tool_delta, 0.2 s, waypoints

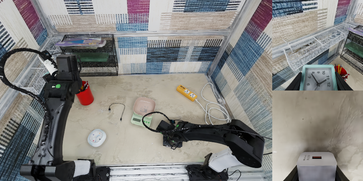R 193 859 306, 3 98 18, 99 -1 -12, 50. L -368 434 454, -77 30 57, 60 1 80, 55. Camera 875, -1 77 64, 100 1 0

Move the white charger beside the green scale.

R502490471501500493484 L516491523517498495486
